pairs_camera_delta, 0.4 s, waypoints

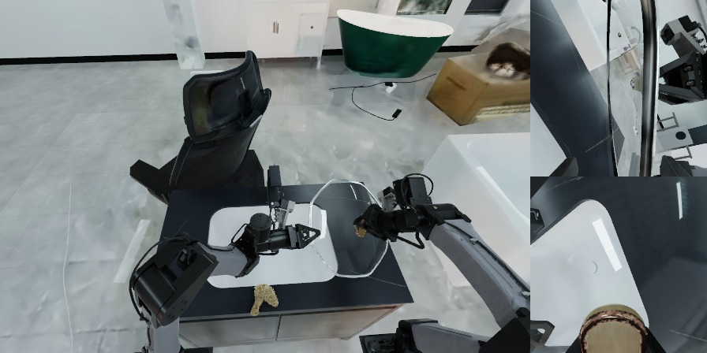R 293 147 738, -36 25 90, 82 54 18, 34. L 140 172 738, 96 -9 27, 23 -26 -94, 60. Camera 808, 0 -66 -75

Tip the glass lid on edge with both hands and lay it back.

R: position x=+1 y=+0 z=+0 rotation rx=+0.0 ry=+0.2 rz=-0.1 grip=-34 | L: position x=+1 y=-1 z=-2 rotation rx=+0.3 ry=+0.4 rz=+0.1 grip=-41
